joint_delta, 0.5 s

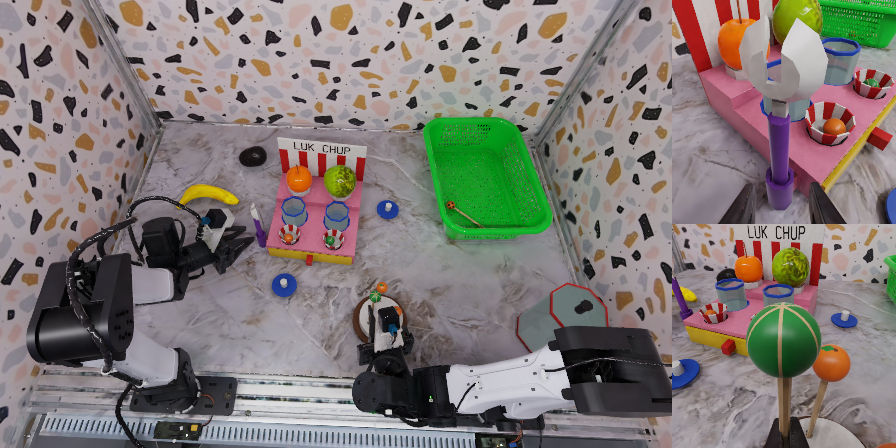R joints 92 77 19 16 72 42, 151 -63 113, 95 26 -20, 26 -97 -1, 4. L joints 10 91 20 38 56 28, 325 223 83, 62 -73 -29, -76 -65 1, 31. Camera -102 14 843, 53 0 -85, 4 -100 2

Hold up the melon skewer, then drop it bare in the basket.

R500500500500500500496 L333319425470081294501
